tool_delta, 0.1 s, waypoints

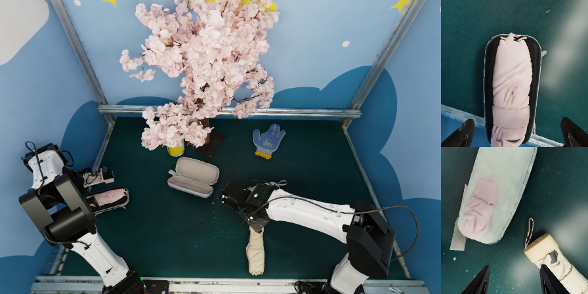R 128 802 340, 11 93 34, 69 17 -71, 55. L -425 797 404, 24 97 7, 38 -3 -92, 91. Camera 885, 2 79 62, 100 -2 0

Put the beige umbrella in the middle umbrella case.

R488524477498512477521 L509507484501501503501
